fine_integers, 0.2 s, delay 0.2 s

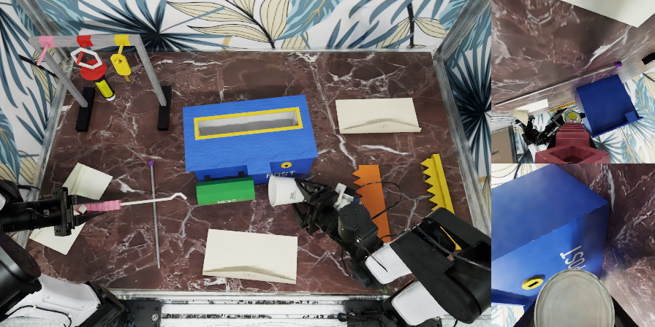R 273 -106 75, 74 60 -30, -46 13 -88, 59. L 231 351 95, 31 -71 -63, 94 11 33, 22. Camera 3 1 867, 40 2 -92, 0 -100 -2
27324,-10620,7514,-15048,11431,-3333,5868,23089,35090,9457,16417,15876,-3790,2182

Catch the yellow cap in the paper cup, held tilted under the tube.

27441,-8962,8574,-14746,10948,-3069,4794,23081,35082,9462,16402,15876,-3807,0
